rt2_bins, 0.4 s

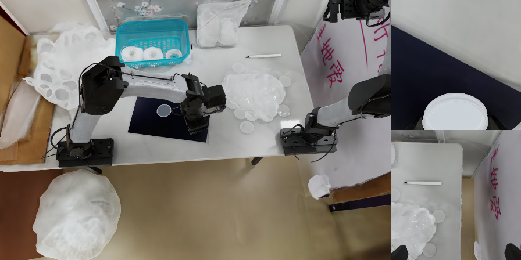R 268 -442 319, 47 2 -88, 3 -100 0, 95. L 78 7 18, 1 -1 -100, -96 -29 -1, 64. Camera -286 13 872, 37 -1 -93, -6 -100 -1

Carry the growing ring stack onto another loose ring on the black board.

0 128 128 128 128 128 128 0 127 129 129 130 128 128 83
